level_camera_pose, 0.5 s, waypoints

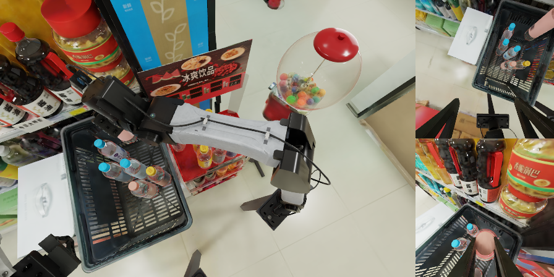R -271 441 256, -74 51 45, 52 2 85, 28. L -298 406 -81, -30 90 32, 73 0 68, 92. Camera 830, 0 93 36, 100 0 0
R432610314426551545552502585028 L425602230470590532573500568092

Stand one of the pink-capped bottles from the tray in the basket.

R422644316425548545552502585012
